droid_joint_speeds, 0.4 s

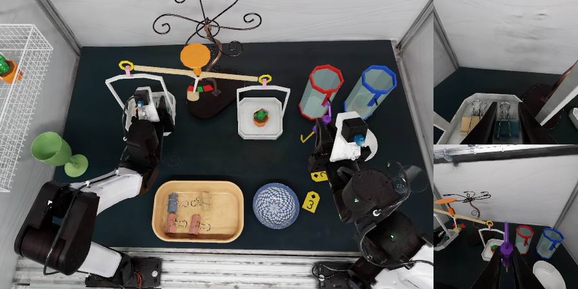R joints 40 45 39 1 32 3, 287 -178 320, 99 15 -9, 15 -99 0, 14. L joints -18 95 36 49 -20 -6, 444 226 161, 98 4 -17, 5 -100 4, 31. Camera 9 0 876, 39 7 -92, 2 -100 -7

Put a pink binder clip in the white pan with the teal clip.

[0.00, 0.00, 0.00, 0.00, 0.00, 0.00, 1.00, 0.00, 0.01, 0.00, 0.01, 0.00, 0.00, 0.65]
